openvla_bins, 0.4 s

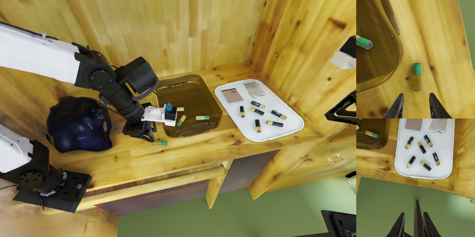R 321 -11 301, -11 23 97, 93 -31 18, 26. L -82 51 477, 36 63 69, -12 76 -64, 36. Camera 439, -7 -66 -75

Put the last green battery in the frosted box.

128 128 128 128 128 128 72 132 135 136 128 127 128 98
